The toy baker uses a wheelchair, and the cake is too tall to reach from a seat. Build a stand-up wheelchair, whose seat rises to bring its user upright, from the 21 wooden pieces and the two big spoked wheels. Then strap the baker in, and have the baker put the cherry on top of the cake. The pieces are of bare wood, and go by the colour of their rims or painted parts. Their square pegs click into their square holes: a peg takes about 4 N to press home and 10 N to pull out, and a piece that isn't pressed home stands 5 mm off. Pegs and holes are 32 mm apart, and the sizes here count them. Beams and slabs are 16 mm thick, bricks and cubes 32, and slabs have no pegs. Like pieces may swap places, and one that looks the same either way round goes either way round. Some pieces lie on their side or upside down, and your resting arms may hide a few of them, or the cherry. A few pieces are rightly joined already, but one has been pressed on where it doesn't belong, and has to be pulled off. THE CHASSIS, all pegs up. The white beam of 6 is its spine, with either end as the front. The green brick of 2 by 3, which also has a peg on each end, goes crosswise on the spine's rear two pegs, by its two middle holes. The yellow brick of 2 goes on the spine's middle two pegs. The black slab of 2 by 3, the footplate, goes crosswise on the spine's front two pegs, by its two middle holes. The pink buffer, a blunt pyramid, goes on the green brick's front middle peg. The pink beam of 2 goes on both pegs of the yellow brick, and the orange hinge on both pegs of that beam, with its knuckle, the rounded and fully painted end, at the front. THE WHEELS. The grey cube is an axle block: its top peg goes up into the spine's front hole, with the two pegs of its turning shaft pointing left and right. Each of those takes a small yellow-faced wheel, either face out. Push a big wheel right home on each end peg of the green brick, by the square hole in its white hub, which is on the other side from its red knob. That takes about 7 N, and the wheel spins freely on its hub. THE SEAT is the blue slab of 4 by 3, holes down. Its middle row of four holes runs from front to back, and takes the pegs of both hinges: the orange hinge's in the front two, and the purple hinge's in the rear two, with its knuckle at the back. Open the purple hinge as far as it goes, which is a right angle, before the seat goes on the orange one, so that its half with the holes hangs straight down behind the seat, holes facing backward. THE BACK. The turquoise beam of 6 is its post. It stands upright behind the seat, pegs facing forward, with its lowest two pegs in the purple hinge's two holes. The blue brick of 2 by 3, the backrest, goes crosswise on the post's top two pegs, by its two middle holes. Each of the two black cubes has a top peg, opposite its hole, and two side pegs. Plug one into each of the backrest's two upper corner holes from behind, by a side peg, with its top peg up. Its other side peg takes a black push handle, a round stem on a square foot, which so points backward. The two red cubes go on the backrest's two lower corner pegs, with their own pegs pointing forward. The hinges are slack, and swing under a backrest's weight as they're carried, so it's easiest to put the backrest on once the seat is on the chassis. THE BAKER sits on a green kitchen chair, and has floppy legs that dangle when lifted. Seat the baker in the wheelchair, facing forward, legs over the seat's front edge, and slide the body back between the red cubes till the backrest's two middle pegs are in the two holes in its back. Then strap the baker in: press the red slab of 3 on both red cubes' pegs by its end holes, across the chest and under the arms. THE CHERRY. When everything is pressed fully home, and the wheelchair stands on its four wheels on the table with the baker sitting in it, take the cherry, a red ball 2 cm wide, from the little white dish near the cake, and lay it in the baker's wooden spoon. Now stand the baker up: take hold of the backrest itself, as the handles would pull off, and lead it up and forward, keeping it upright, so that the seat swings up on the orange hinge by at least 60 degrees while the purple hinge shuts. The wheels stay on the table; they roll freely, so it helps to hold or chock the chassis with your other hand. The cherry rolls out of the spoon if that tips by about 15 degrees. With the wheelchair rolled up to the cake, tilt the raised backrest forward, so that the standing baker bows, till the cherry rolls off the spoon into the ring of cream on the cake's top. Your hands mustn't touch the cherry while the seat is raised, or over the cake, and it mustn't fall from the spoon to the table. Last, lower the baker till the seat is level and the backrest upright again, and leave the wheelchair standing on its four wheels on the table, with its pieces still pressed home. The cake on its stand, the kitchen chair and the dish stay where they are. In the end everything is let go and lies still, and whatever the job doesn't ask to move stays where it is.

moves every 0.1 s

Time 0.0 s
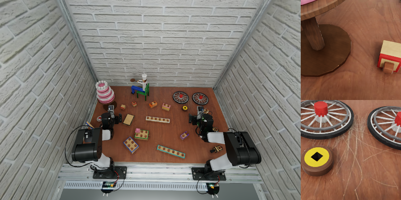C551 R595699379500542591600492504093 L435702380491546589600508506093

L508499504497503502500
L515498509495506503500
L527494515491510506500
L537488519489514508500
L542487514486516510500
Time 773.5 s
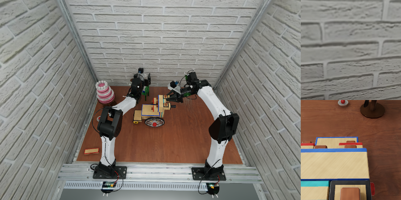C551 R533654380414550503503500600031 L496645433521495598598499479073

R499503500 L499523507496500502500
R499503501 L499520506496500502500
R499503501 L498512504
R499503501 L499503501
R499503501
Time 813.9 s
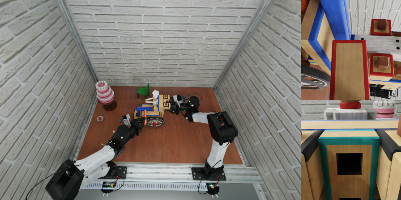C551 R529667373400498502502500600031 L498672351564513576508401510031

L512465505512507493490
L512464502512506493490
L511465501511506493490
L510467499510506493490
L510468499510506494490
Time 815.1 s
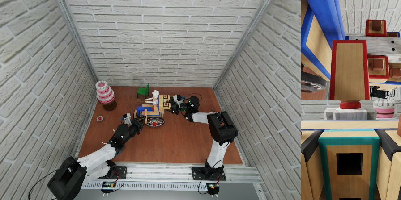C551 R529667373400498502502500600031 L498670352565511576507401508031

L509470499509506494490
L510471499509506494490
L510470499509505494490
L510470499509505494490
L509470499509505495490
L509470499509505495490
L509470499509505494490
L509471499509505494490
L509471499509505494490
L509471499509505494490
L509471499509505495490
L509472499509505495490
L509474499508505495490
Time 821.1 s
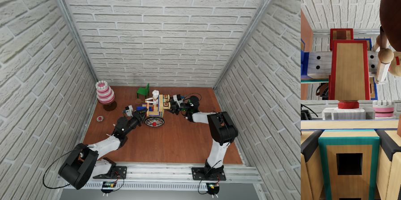C551 R529667373400498503503502600031 L502662361570498571498400498031

R500497500 L500509516498498503490
R500498500 L500504516
R500498500 L500501514
R500498500 L500501509
R500498500 L500502508
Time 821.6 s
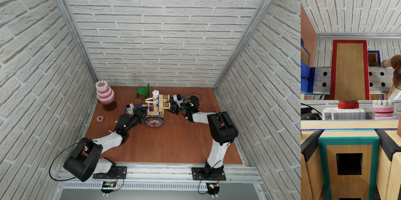C551 R529667373400498503503502600031 L502663366570500572500400500031

R500498500 L500502508
R500498500 L500501510
R500498500 L499502509
R500498500 L499501508
R500498500 L499502505
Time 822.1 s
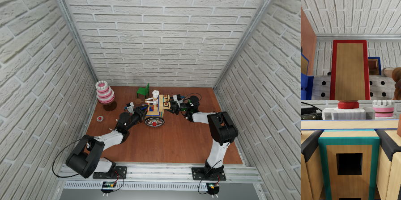C551 R529667373400498503503502600031 L502663369569499572499400500031

R500498500 L500502503
R500498500 L499502502
R500498500 L499502502
R500498500 L499502502
L499502502
L499502502
L499502502
L499502502
L499502502
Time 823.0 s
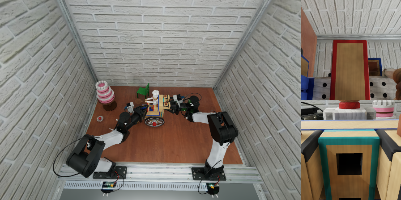C551 R529667373400498503503502600031 L502663369569500572500400499031

hold
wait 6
R500499500 L501500501
R500500500 L503499502499501499490
L504499502
L504499502
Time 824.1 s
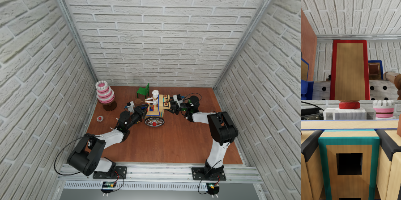C551 R529667373400498503503501600031 L503663370570500572501400499031

L503500501
L502501500
L502502499
L502502499
L502502499
L502501499
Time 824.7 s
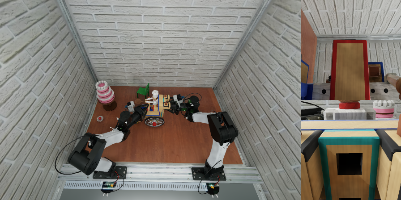C551 R529667373400498502502501600031 L503663371570500572501400499031

L502500498
L502500498
L502501498
L502501499
L501501499
L501501499
L502500498
L502500498
L502500498
L501500499
L501500499
L502500497
L504499494499499500490
L504499494
L502499495
L500500496
L499501497
L499501497
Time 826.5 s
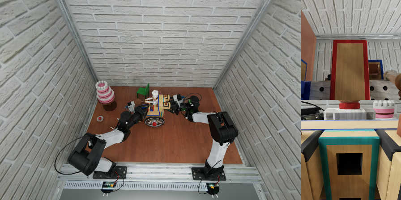C551 R529667373400498502502501600031 L504662370570499572500400499031

L500501496
L500501496
L500501496
L500501496
L500501496
L500502497
L499504498
L499504498
L500504498
L500504498
L500504498
L500504498
L500504498
L500504498
L500504498
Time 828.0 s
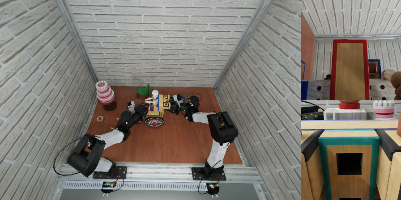C551 R529667373400498502502501600031 L504662370569499572500400499031

L499503498
L499503498
L499502498
L499503498
L499503498
L500503498
L500504498
L500504498
L499504499
L499504499
L499504499
L499504499
L499504499
L499504499
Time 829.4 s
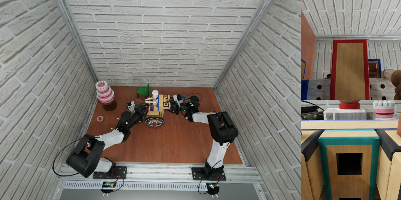C551 R529667373400498502502501600031 L504662370569500572501400499031

L499503499
L499502499
hold
hold
hold
hold
L501500501
L501500501
L502500501
L502500501
L502499501
L502500501
L502500501
L502500501
L502500501
L502500501
L502499501
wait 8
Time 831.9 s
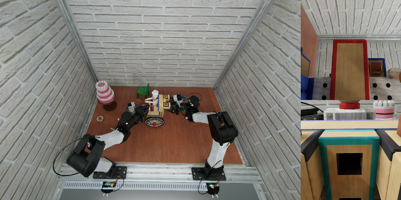C551 R529667373400498502502501600031 L504663369569501572501400500031

L500498501
L500498501
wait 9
L500499501
hold
hold
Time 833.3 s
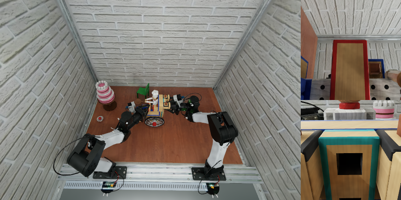C551 R529667373400498502502501600031 L504663370569500572501400500031

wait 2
L501501501
L502501501
L503500500
L503498499
L505497498501501499490
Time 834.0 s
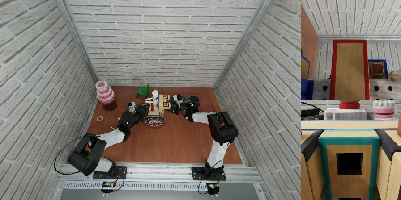C551 R529667373400498502502501600031 L505663370569501572501400501031

L506498497
L507498496
L508497496
L507497496
L507497496
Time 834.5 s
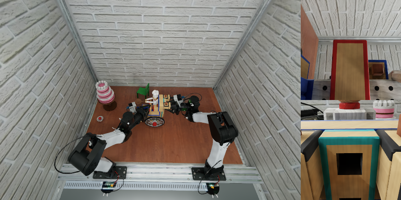C551 R529667373400498502502501600031 L506663370567501574501400501031

L506497496
L506497496
L506497496
L506497496
L506497496
L506497496
L506497496501503499490
L505496496502503499490
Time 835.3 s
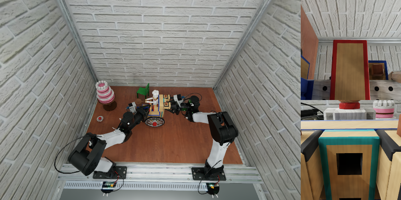C551 R529667373400498502502501600031 L506663370567501574501400501031

L505495496502503500490
L505494496502503500490
L505494496502503500490
L505493496502503500490
L504492496502503500490
L504492497502503500490
L504491496502503500490
L504490497502503500490
L504490497502503500490
L504490496502503500490
L504490496503503500490
L504490496503503500490
L504490496503503500490
L504490496503503500490
L504490496503503500490
L504490496503503499490
L504490496503503499490
L504490496503503500490
L503490496503503500490
L503489496503503500490
L503488496503503499490
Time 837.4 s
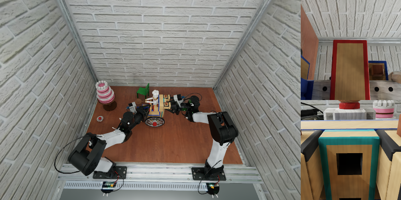C551 R529667373400498502502501600031 L506663370567501574501400501031

L503488496503503499490
L502487496504503499490
L502486496504503499490
L502486496504503499490
L502487496504503499490
L502486496504503499490
L502486496504503499490
L502486496504503499490
L502486496504503499490
L502487496504503499490
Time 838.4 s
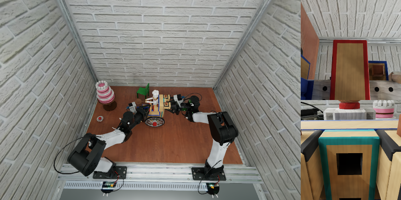C551 R529667373400498502502501600031 L506663370567502574501400502031

L502487496504503499490
L502487497504503499490
L502487497504503499490
L505485495506505498490
L507482493508508497490
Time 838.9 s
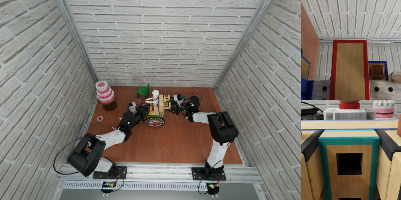C551 R529667373400498502502501600031 L506663370567502574502400502031

L504483495509507497490
L502485497509507497490
L501488498508505498490
L501490498507504498490
L502492497505503498490
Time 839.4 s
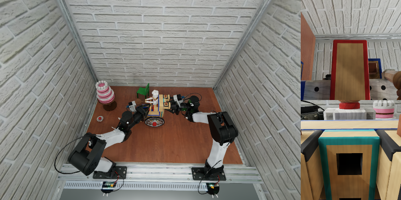C551 R529667373400498502502501600031 L506662370569499572501400498031

L503493497504503499490
L504496497503503499490
L505498497502503499490
L506500497502503500490
L508501496501504500490
L507501496501504500490
L507501496501504500490
L507501496501504500490
L507501496501504500490
L507501496501504500490
L507501496501504500490
L507501496501504500490
L507501496501504500490
L508501496501504500490
L507501496501504500490
L507501496501504500490
L507501496501504500490
L507501496501504500490
L505506497499502501490
L503512499497500502490
L503512499497500502490
L501513499496498502490
L500515500495497502490
L500516500495497502490
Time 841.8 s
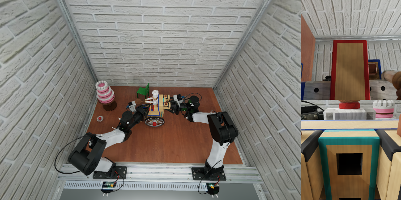C551 R529667373400498502502501600031 L506662371568499573501400498031

L500517499495498502490
L501518498494499503490
L501520498494500503490
L501521497494500503490
L501522497494500503490
L501523497494500503490
L501524497493500503490
L501524497493500503490
L501525496493500503490
L501525496493500503490
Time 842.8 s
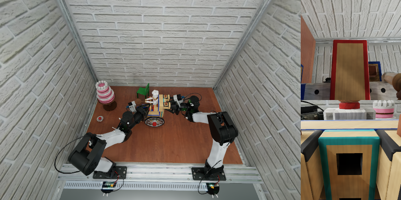C551 R529667373400498502502501600031 L506662371567499574501400498031

L501526496493501504490
L501526496493501504490
L501526496493501503490
L502524496494501503490
L503523495494501503490
L504521495494502503490
L505520495495502502490
L505520495495502502490
L505520495495502503490
L504520495495502503490
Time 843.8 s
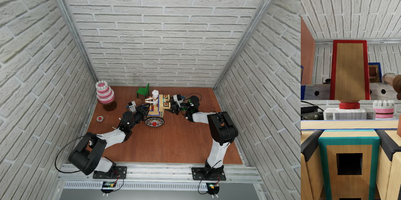C551 R529667373400498502502501600031 L505662371567499575501400498031

L505520495495502503490
L505520495495502503490
L505520495495502503490
L505520495495502503490
L505520494495502503490
L505520494495502503490
L505520494495503503490
R502501499 L502521496495501503490
R504501499 L499521497494500503490
R504501499 L490525499493500502490
R505501500 L482528501492500502490
R505501500 L479528494491500502490
R505501500 L479527488492499502490
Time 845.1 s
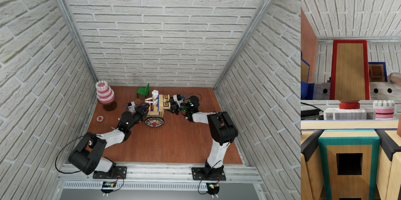C551 R529667373400498502502501600031 L504664370568501573501400500031

R506501500 L484522488493498501490
R506501500 L486515488495498501490
R506501500 L488515490495497501490
R506501500 L488516489495497501490
R506501500 L488518490495497502490
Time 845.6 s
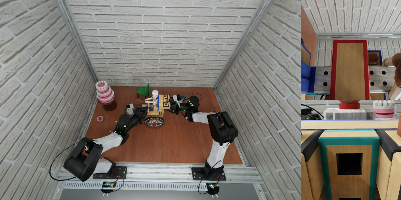C551 R529667373400498502502501600031 L502663366569499572500400499031

R506501500 L489519491495496502490
R505501500 L490519493494496502490
R504501499 L492516495495497502490
R503501499 L492514498496497502490
R502501499 L492515499495497502490
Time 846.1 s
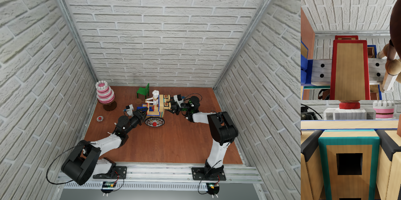C551 R530667373400498502502501600031 L502662363570498571499400498031

L492516500495497502490
L492516500495497502490
L492516500495497502490
L492517500495497502490
L492517500495497502490
L492516500495497502490
L492516500495497502490
L492517500495497502490
L492517500495497502490
L492517500495496502490
L492516500495496502490
L492517501495496502490
L491516501495496502490
L491517501495496502490
L491516501495496502490
L491516501495496502490
L491517501495496502490
L491516501495496502490
L491516501495496502490
L491516501495496502490
L491517501495496502490
L491517501495496502490
L491516501495496502490
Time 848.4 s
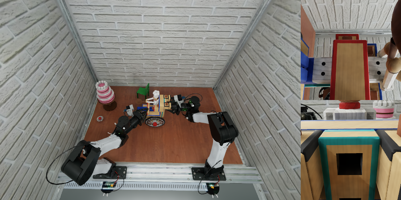C551 R530667373400498502502501600031 L502662363571498571499400498031

L491515501495496502490
L491514501496496502490
L491514502496496502490
L491515502496496502490
L492514502496496502490
L492514504496496502490
L492514505496496502490
L493514508496496501490
L494513510496496501490
L495512513496496501490
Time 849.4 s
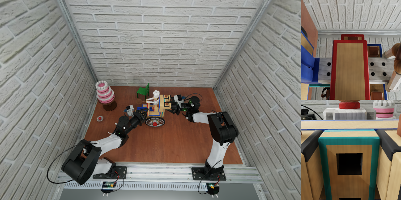C551 R530667373400498502502501600031 L503664363571500571500400500031

L495508514497496501490
L496503515499496500490
L495504515499496500490
L495505514498496500490
L494504513499496500490
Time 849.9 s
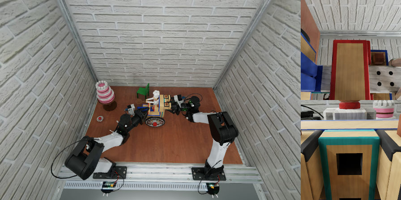C551 R530667373400498502502501600031 L504665366571501571501400501031

L494502513499496500490
L493503512499496500490
L493503512499496500490
L493504511499496500490
L493505510499496500490
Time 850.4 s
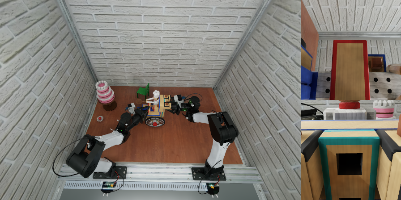C551 R530667373400498502502501600031 L504664368570501571501400501031

L493505509499496500490
L492504508499496500490
L492503508499496500490
L492503508499496500490
L492503508499496500490
L492504508499496500490
L492504508499496500490
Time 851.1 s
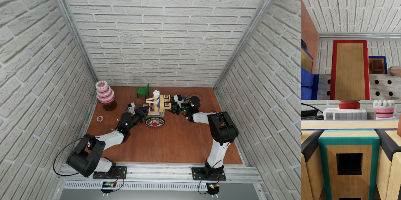C551 R530667373400498502502501600031 L504664368570501572501400501031

L493504506499497500490
L495503505499497500490
L495503505499497500490
L495503505
L495503505
L495503505
L495503505499497500490
L495503505499497500490
L495503505
L496503504
L496502504
L496503504
L496503504
L496503504
L496503504
L496503504
L497502503
L498501502
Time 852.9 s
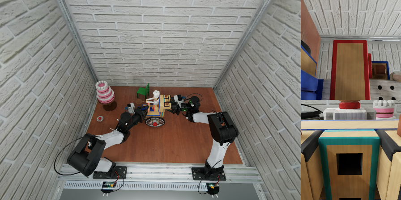C551 R530667373400498502502501600031 L503665369569502573501400502031

hold
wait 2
L500498501501500500490
L502496501
L503494501502501501490
L503493501502502501490
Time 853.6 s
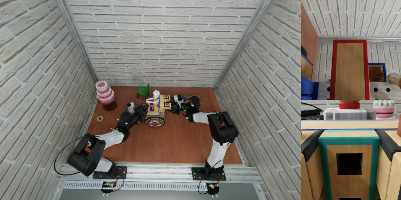C551 R530667373400498502502501600031 L503664370568501573500400501031

L503495500502502502490
L503499499
L502501498
L502503498
L502503498
L502502498
L502502498
L502502498
L502503498
L502503498
L502503498
L502503498
L502503498
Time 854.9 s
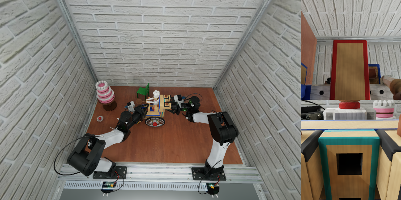C551 R530667373400498502502501600031 L503662371568500573501400499031

L502502498
L502501498
L502500498
L501499498
L501499498
L501499498
L501499498
L501499498
L501499498
L501499498
L501499498
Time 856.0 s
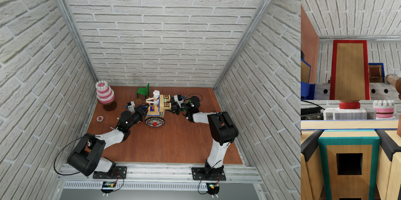C551 R530667373400498502502501600031 L504663371569501572502400500031

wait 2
L501499499
L502499499500501499490
L503499499
L503499499500501498490
L504499500500501497490
L505499500500502497490
L505498500500502497490
L504498500500501497490
L503497500
L503497500
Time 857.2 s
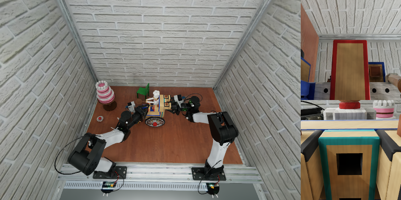C551 R530667373400498502502501600031 L504663370570501572501400500031

L503498500
L503498500
L503498500
L503499500
L503499500
L503499500
L503499500
L503499500
L503499500
L503499500
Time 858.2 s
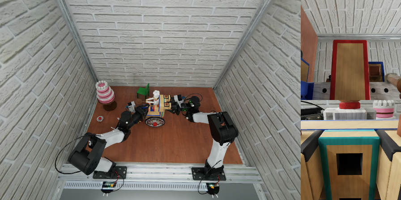C551 R530667373400498502502501600031 L504663370570500572501400500031

L502499500
L502499500
L502499500
L502499500
hold
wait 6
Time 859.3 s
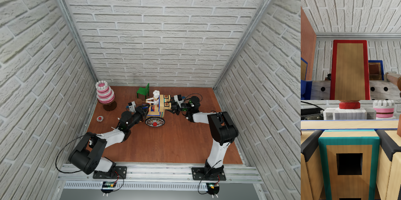C551 R530667373400498502502501600031 L505663370570500571500400500031

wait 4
R499500500
R498500500
R497500501
R497500501
R496500501
R495500501
R494500501
R493500501
R493500501
R492500501
R491500501
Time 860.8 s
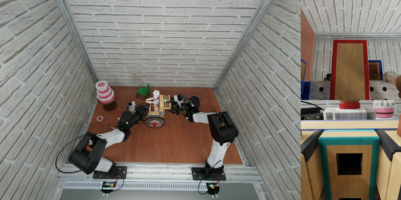C551 R530667373400498502502501600031 L505663370570499571499400500031

R491500501
R490500501
R490500501
R491500501
R493500501
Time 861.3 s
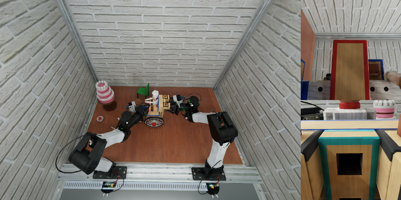C551 R528667373400498502502501600031 L505663370570499571499400500031

R494500501
R494500501
R494500501
R494500501
R495500501
R495500501
R496500501
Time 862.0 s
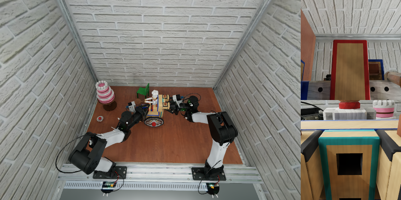C551 R528667373400498503503501600031 L505663371570499572499400500031

R497500501
R497500501
R497500501
R497500500
R497500500
R497500500
R497500499
R500500499
R502500499
R504500499
R505500499
R505500500
R505500500
R505500500
R505500500
R505500500
R505500500
R505500500
R504500500
R504500500
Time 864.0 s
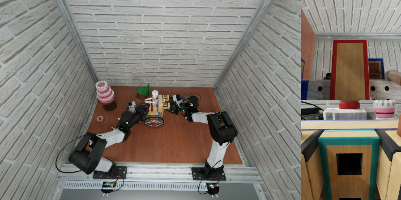C551 R528667373400498502502501600031 L505663370570499571499400500031

R502500499
R502500499
R502500499
R503500499
R502500499
R502500499
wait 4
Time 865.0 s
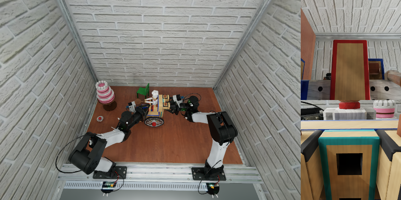C551 R528667373400498502502501600031 L505663370570499571499400500031

hold
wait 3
L500501500
L500502500
hold
hold
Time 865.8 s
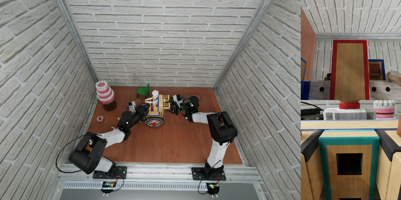C551 R529667373400498502502501600031 L505663370570500571499400500031

hold
hold
hold
L500499499
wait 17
L499499499
L499499498
hold
L499502499
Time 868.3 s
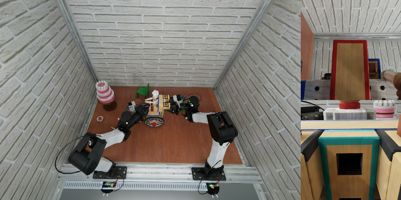C551 R529667373400498502502501600031 L505662370570498571499400499031

L500504500
L500504500
L500504500
L500504500
L500504500
L500504500
L500504500
L500504500
L500503500
L500503500
L500502500
L500502500
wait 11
L500502501
L500502501
L500502501
L500502501
L500502501
L500502501
L500502501
L500502501
L500502501
L500502501
hold
hold
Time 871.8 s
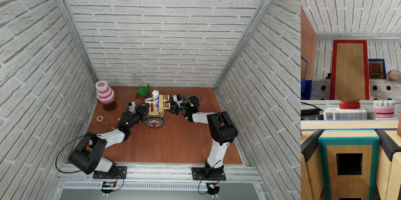C551 R529667373400498502502501600031 L505663370570500571500400500031

hold
hold
hold
hold
hold
hold
hold
L500498500
hold
hold
hold
hold
hold
L500498500
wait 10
L500498500
L500498500
L500497501
L500498501
hold
L500498501
L500498501
L500498501
L500498501
L500498501
L500498501
L500498501
L500498501
L500498500
